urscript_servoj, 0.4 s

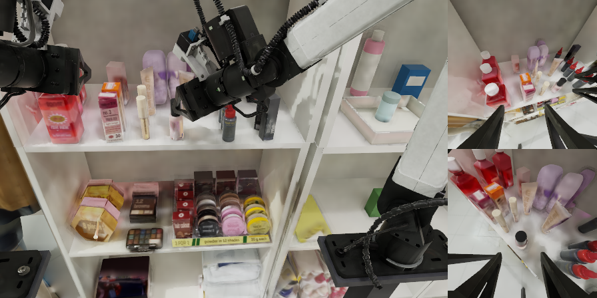R joints 46 92 45 10 3 2, 307 -3 106, 59 54 -60, 68 -73 0, 61. L joints -33 41 28 -14 -16 -8, 262 197 191, 87 -23 -44, -26 -97 0, 61. Camera -257 2 420, 79 -12 -61, -10 -99 5
servoj([0.8063, 1.6006, 0.7883, 0.1720, 0.0479, 0.0303]) # right
rq_move(91) # right
servoj([-0.5744, 0.7121, 0.4845, -0.2517, -0.2799, -0.1422]) # left
rq_move(90) # left

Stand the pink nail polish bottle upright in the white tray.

servoj([0.7950, 1.7449, 0.8527, 0.2798, 0.0123, 0.0026]) # right
rq_move(92) # right
rq_move(89) # left
